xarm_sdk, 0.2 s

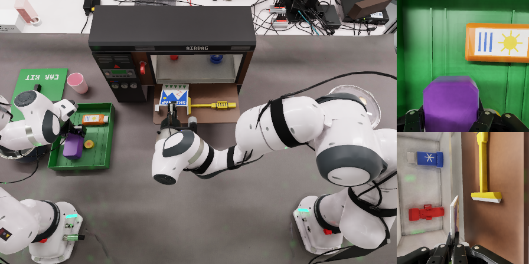R 408 59 228, 93 -4 -37, -37 1 -93, 6. L 358 516 31, 3 -2 -100, 5 -100 2, 63. Camera -57 0 1049, 39 -4 -92, -3 -100 3
right.set_servo_cartesian([408.5, 59.1, 227.5, -111.6, -0.3, -92.3])
right.set_gripper_position(54)
left.set_servo_cartesian([358.5, 515.6, 30.8, 179.0, -1.4, 2.8])
left.set_gripper_position(606)

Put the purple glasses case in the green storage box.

right.set_servo_cartesian([410.6, 67.9, 223.4, -111.0, -0.3, -89.8])
right.set_gripper_position(0)
left.set_servo_cartesian([370.3, 524.8, 25.7, 180.1, -2.0, 2.8])
left.set_gripper_position(422)
